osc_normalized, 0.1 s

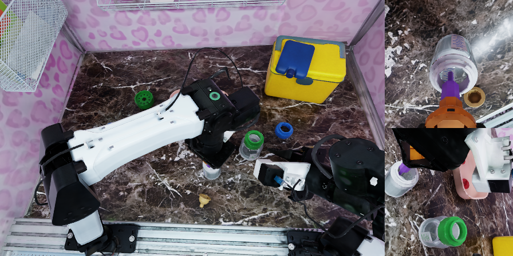R 166 -138 224, 57 58 -58, 79 -21 57, 27. L 197 1 146, -1 3 -100, -64 -77 -2, 36. Camera -4 -8 699, 46 9 -88, 4 -100 -8

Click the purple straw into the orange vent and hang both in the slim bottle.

[0.000, 0.000, 0.000, 0.000, 0.000, 0.000, 0.42, -0.002, 0.006, -0.019, 0.000, 0.000, 0.000, 1.00]
